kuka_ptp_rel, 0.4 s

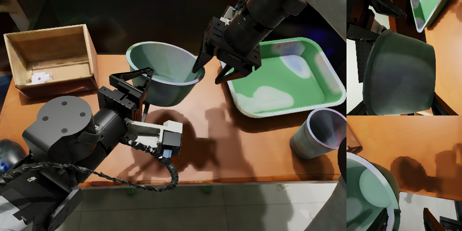R joints 11 111 104 -83 -26 24, 346 -90 180, -7 43 -90, -24 -88 -40, 50. L joints -33 66 22 31 0 90, 306 30 187, 82 -53 -22, -18 12 -98, 75. Camera 59 -2 562, 45 -4 -89, -3 -100 3

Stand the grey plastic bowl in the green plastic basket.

R: PTP_REL {A1 1.21, A2 -0.22, A3 -4.20, A4 5.02, A5 0.10, A6 1.64}
R: GRIP(50.0)
L: PTP_REL {A1 -0.04, A2 -0.11, A3 0.05, A4 -0.36, A5 0.13, A6 -0.02}
L: GRIP(64.6)
